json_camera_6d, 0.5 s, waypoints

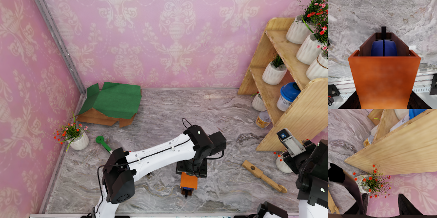R 471 134 680, 37 -28 89, 66 -60 -46, 46. L 99 249 750, -1 64 76, 99 12 -8, 62. Camera 891, 0 -62 -78
{"right": {"position": [0.471, 0.134, 0.680], "rotation": [-0.658, -0.752, 0.035, 0.658, -0.597, -0.458], "gripper": 0.046}, "left": {"position": [0.099, 0.249, 0.750], "rotation": [0.141, -0.756, 0.639, 0.990, 0.117, -0.081], "gripper": 0.062}}

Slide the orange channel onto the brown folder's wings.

{"right": {"position": [0.474, 0.109, 0.662], "rotation": [-0.696, -0.718, -0.005, 0.605, -0.582, -0.543], "gripper": 0.045}, "left": {"position": [0.134, 0.263, 0.735], "rotation": [0.557, -0.654, 0.511, 0.830, 0.428, -0.357], "gripper": 0.051}}
